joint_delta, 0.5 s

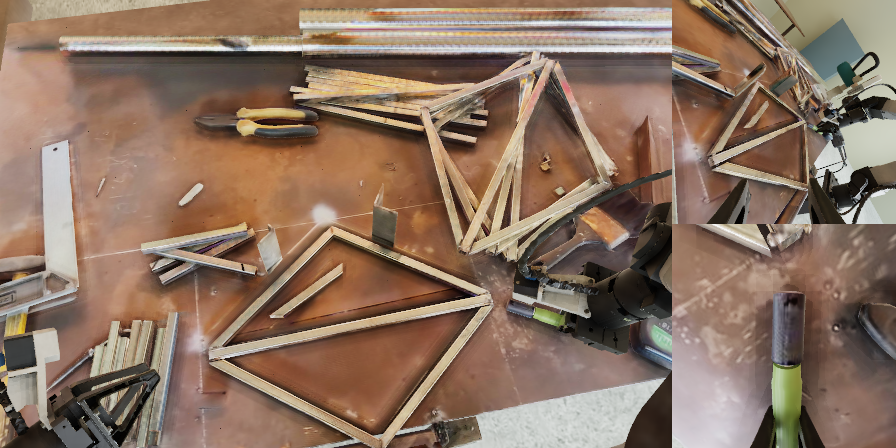R joints -50 95 53 -49 -10 -102, 188 -412 18, 12 11 -99, 78 -62 2, 16. L joints 11 72 21 14 71 -17, 266 117 135, 43 -88 -19, -48 -40 78, 42. Camera 91 -43 702, 44 -15 -88, -33 -95 0

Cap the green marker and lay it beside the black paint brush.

R505499484504519515485 L504494510477515512501
